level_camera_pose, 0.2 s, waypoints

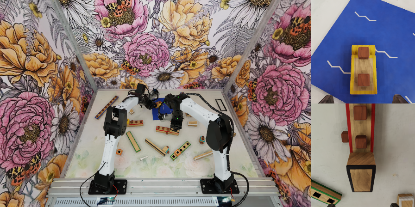R 140 768 453, 6 100 -2, 20 1 98, 56. L -8 807 673, 60 72 35, 52 -2 -85, 59. Camera 866, 1 77 64, 100 -1 0
R535692363506600498520501598056 L498702418560572535552498415059

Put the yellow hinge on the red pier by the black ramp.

R535692363505600498520501598056 L501704420560572535552498415058
